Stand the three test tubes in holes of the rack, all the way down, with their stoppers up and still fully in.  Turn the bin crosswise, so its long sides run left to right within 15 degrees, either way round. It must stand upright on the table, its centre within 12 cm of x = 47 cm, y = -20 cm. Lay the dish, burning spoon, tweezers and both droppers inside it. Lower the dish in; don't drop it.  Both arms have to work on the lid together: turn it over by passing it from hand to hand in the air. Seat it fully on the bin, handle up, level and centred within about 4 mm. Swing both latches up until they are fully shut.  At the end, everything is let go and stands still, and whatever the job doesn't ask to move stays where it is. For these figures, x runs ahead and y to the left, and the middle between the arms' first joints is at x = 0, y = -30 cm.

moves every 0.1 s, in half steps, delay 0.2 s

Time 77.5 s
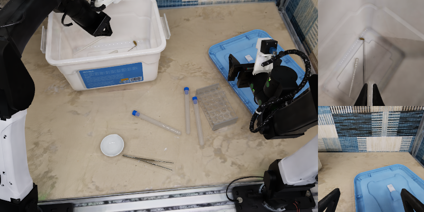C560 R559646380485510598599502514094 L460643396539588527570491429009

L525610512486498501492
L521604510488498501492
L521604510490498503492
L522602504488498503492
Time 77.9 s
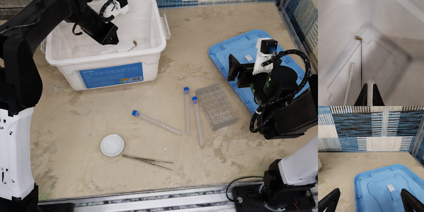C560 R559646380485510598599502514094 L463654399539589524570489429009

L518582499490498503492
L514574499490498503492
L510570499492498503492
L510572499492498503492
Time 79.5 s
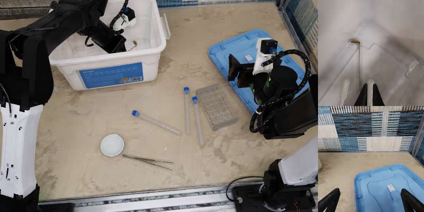C560 R559646380485510598599502514094 L467669402539589523569488429008

L503530492494498504492
L500508498
L498494502
L498492502
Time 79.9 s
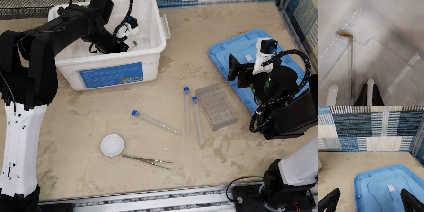C560 R559646380485510598599502514094 L467676400537591518570485430008

L498492502
L500492502
L500492502
L500492502
L500492502
L500492502
L500492502
L500492502
L500492502
L500492500
L500492500
L500492500
L500492500
L500492500
L500494500
L500494500500500498522
L500494500500500498522
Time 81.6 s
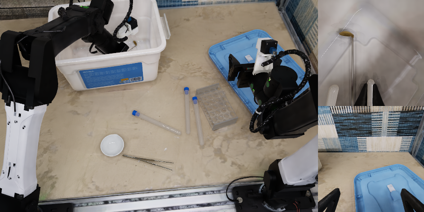C560 R559646380485510598599502514094 L467676400537591518571486431008

L500494500500500500517
L500494500
L500494500
L500494502
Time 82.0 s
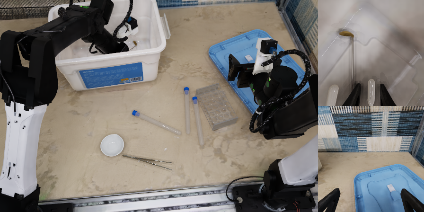C560 R559646380485510598599502514094 L467676400537591518571486431029

L492448497506500498500
L483402491508500497500
L475362486512500495500
L469350484512502495500
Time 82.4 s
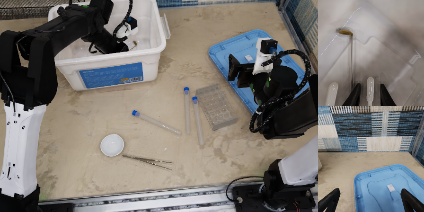C560 R559646380485510598599502514094 L467674399537591518571486431030

L465358482510502497500
L467374478506504496500
L477390456502510500500
L484396441498514502500
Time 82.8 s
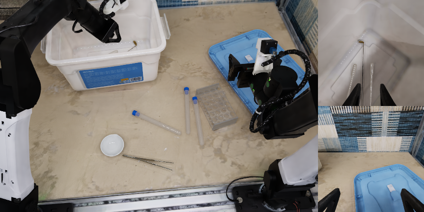C560 R559646380485510598599502514094 L462647399538588529571492431030

L498424422496522506500
L510448413493526510500
L517472405489530511500
L519498431489524509500
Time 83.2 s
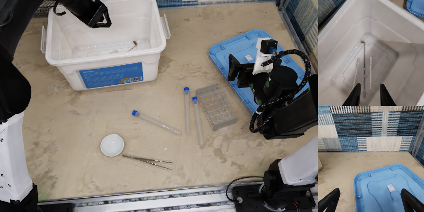C560 R559646380485510598599502514094 L459628392538587531568496427030

L523520429487526513500
L523534425487528517500
L528536414486532521500
L530530410488534521500
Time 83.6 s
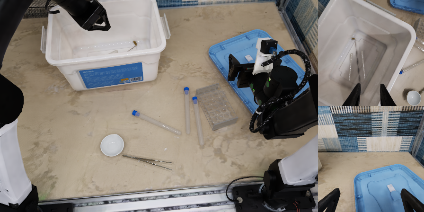C560 R559646380485510598599502514094 L462622380538589525560497420030

L526530412490532521500
L522534413490532523500
L520544415492532524500
L522548417492532524500
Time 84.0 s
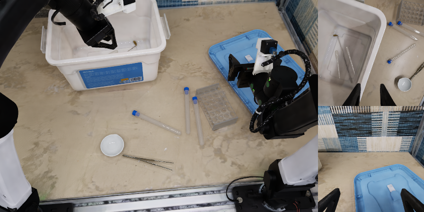C560 R559646380485510598599502514094 L468623365534593516546498411030

L522552419492532524500
L514540451495522518500
L511546453497522518500
L512554447497522520500
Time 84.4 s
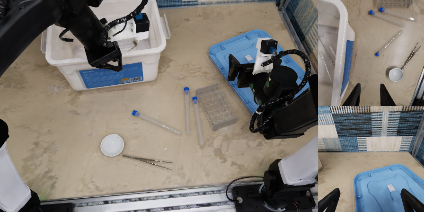C560 R559646380485510598599502514094 L473626351528596508531499405030

L517564433496526522500
L519550451499522518500
L519552457501522516500
L517558457501522516500
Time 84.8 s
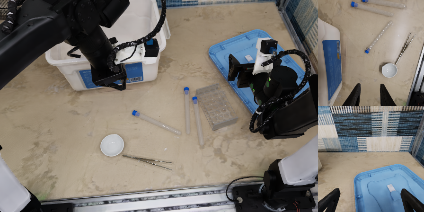C560 R559646380485510598599502514094 L475631340521598503520499402030

L518570445501526520500
L517558457499522516500
L517558459501520516500
L517562457501522516500
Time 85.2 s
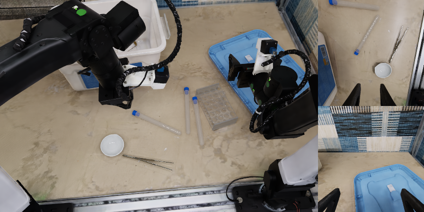C560 R559646380485510598599502514094 L479638331515599501508500400030

L516570443501524520500
L515558455501520516500
L513560459501518516500
L513564457503518516500
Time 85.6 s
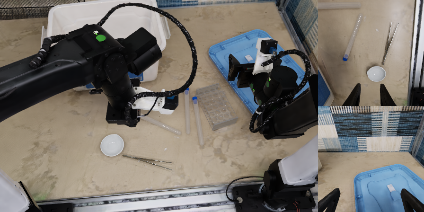C560 R559646380485510598599502514094 L482644322509600500495500400030

L514570449501520518500
L511562455501516516500
L506562476501508514500
L499568490499504512500
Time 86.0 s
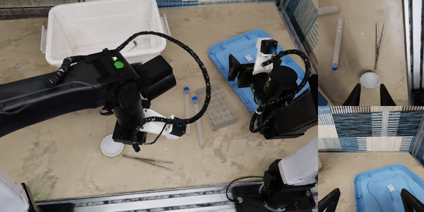C560 R559646380485510598599502514094 L485651314504600500483501401030

L496572494499502512500
L497570492497502514500
L499564492497502514500
L499562492497502514500
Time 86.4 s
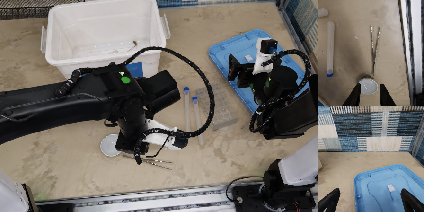C560 R559646380485510598599502514094 L486656311504600502480502402030

L493562491497502514500
L491560491495502514500
L491560491495500516500
L491560491495500516500
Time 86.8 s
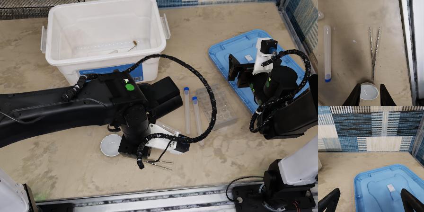C560 R559646380485510598599502514094 L487659311504600502479503402030

L489556489495500516500
L487550489495500516500
L487544491495500514500
L486542493495500514500
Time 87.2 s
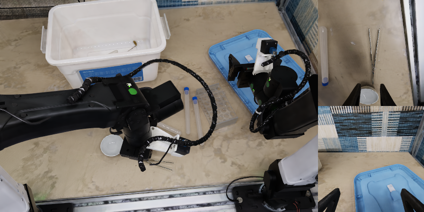C560 R559646380485510598599502514094 L488661311504600502478503402030

L484542493495500516500
L484542493495500516500
L484536493495500514500
L490522495497500508500
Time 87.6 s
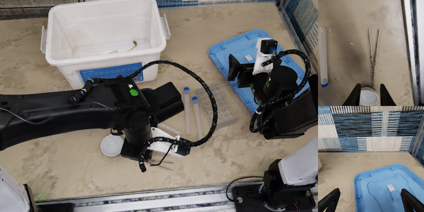C560 R559646380485510598599502514094 L488663310502600502478502402030

L496506498
hold
hold
hold
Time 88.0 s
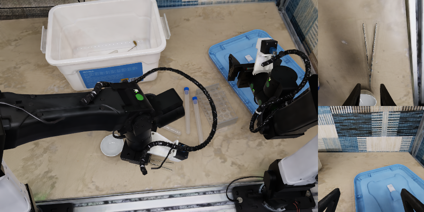C560 R559646380485510598599502514094 L486667310498600500478500402030

hold
L500530502
L500560506
L502556506
L505548508
L513532513502502494500
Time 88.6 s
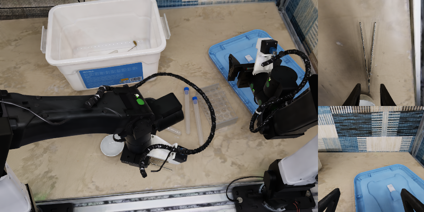C560 R559646380485510598599502514094 L485672309496600499478499402030

L511528513502502494500
L507530509
L504528506
L504526506
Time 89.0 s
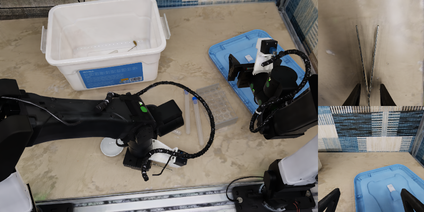C560 R559646380485510598599502514094 L486677309497600500478499402030

L504520506502502498470
L504520506502502498470
L501516508502502500490
L501516510
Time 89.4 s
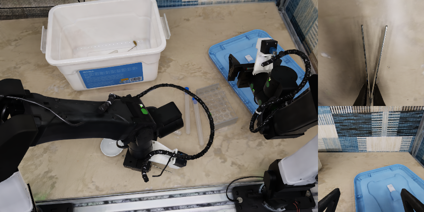C560 R559646380485510598599502514094 L486679309497600500478499402010

L501516508
L501516508
L502484506
L502450506
L502418506
L503388508
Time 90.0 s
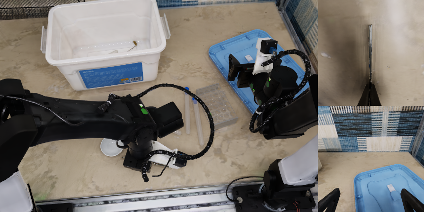C560 R559646380485510598599502514094 L486679309497600500478499402003

L500372506
L492370499
L486408495
L482446493
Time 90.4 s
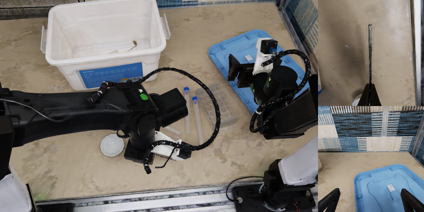C560 R559646380485510598599502514094 L488666311498600501478501402003

L482474493
L490478495
L496478500
L500478502
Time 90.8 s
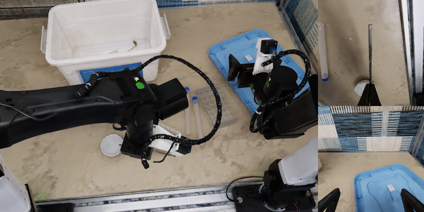C560 R559646380485510598599502514094 L486659310496600500478499402003

L502478502
L504482504502500494498
L504488502
L502496502
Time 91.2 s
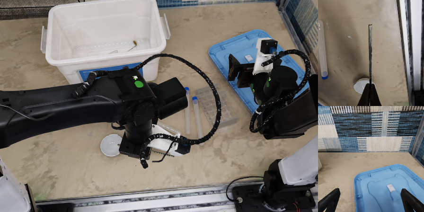C560 R559646380485510598599502514094 L486658310496600500478499402003

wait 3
L490488525504494498498
L478476551508486499498
L467466570512480499498
L472472554512486499498
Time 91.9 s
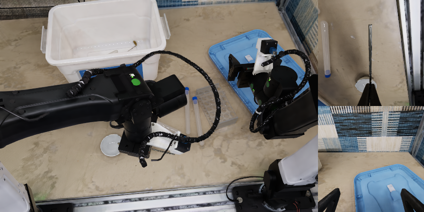C560 R559646380485510598599502514094 L486656310497600501478500402003

L470470552512488501498
L468470556512486503498
L465462570514482501498
L470474556512486503498
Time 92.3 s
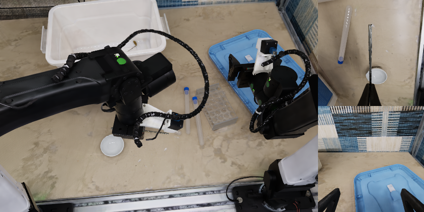C560 R559646380485510598599502514094 L481651321498600506489506401002

L470476554512486503498
L468474556512486503498
L463468570512482503498
L470478556510484503498
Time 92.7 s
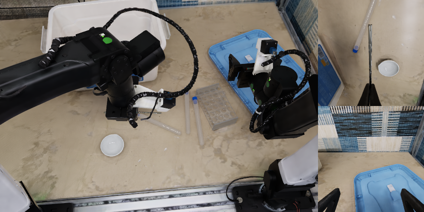C560 R559646380485510598599502514094 L477645331498599512498512401002

L472482556510484505498
L470488556508484505498
L467480572510482505498
L472490558508484505498
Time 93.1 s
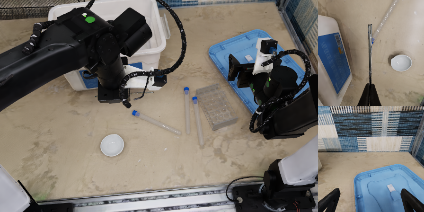C560 R559646380485510598599502514094 L472639340498598519508519402003

L474492558508486505498
L472494560506484506498
L469484576508480505498
L474492560508484505498
